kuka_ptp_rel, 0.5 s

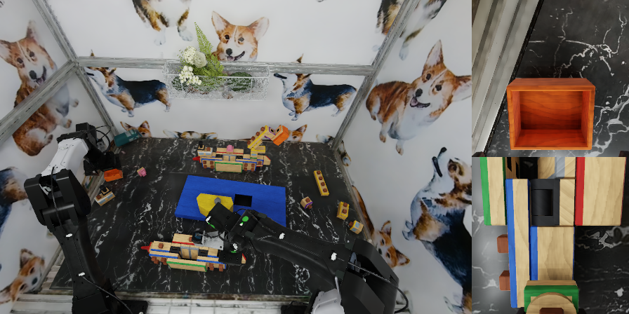R joints 55 89 63 -50 -8 -28, 163 -27 94, 2 27 -96, 100 -8 0, 30. L joints 21 136 123 -63 0 -2, 486 490 75, 24 9 -97, 39 -92 1, 84. Camera -49 -51 803, 65 0 -76, 2 -100 2

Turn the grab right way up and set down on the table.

R: PTP_REL {A1 0.01, A2 -0.08, A3 -0.30, A4 0.43, A5 -0.06, A6 -0.07}
R: GRIP(0.0)
L: PTP_REL {A1 -0.04, A2 1.44, A3 -2.55, A4 3.89, A5 0.02, A6 -0.01}
L: GRIP(84.0)
